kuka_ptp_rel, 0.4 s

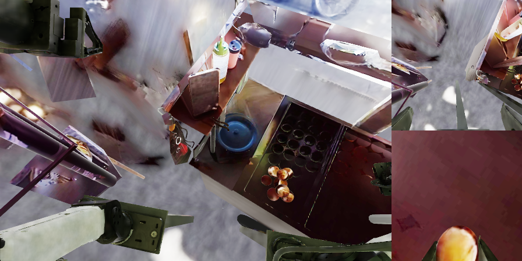R joints -45 159 73 13 13 33, 272 -543 23, 6 -35 -93, -98 -19 1, 39. L joints 13 78 98 -85 7 11, 274 273 582, 45 -2 -89, 1 -100 3, 92. Camera 61 4 829, 36 15 -92, 17 -98 -9

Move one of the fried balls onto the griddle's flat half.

R: PTP_REL {A1 0.03, A2 0.88, A3 0.44, A4 0.44, A5 0.01, A6 0.02}
R: GRIP(38.4)
